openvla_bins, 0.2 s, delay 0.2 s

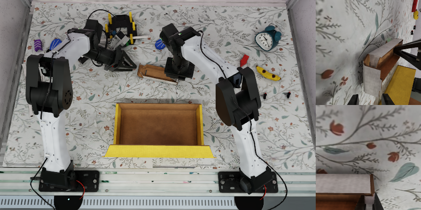R 77 -102 929, -1 37 93, 98 20 -7, 8. L -101 -147 919, 82 27 50, 55 -13 -83, 25. Camera 867, 1 -31 -95

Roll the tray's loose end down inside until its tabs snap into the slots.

128 128 128 128 128 128 3 129 128 130 130 125 125 23
